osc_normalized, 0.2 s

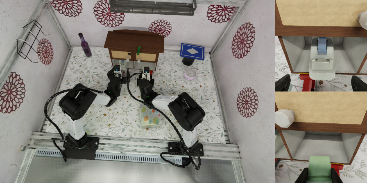R 425 -48 144, 98 4 -18, 4 -100 -2, 32. L 446 112 132, 99 -5 -13, -5 -100 -1, 91. Camera -122 -21 935, 46 1 -89, 5 -100 1

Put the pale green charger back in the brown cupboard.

[0.004, -0.001, -0.004, -0.006, 0.001, -0.007, 0.59, 0.000, 0.000, 0.000, 0.000, 0.000, 0.000, -0.96]
